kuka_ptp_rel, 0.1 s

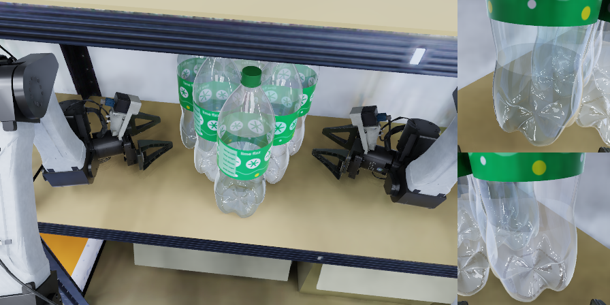R joints -6 134 55 68 -72 -10, 445 -153 58, 40 92 -6, 92 -40 -2, 78. L joints 14 132 49 70 74 11, 431 209 56, 49 -87 -6, -87 -49 2, 91. Camera -93 26 549, 70 4 -72, 9 -100 3

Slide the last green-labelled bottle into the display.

END
